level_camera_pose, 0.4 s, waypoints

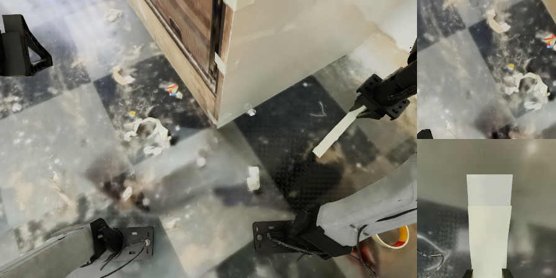R 409 495 262, -4 100 4, 69 6 -73, 22. L -277 247 208, -1 88 48, 100 -2 6, 92. Camera 552, 2 94 34, 100 -2 0
R602624315496600504569506427022 L431562302499588548600498506092

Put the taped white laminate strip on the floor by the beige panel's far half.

R600614341476590537553544427011
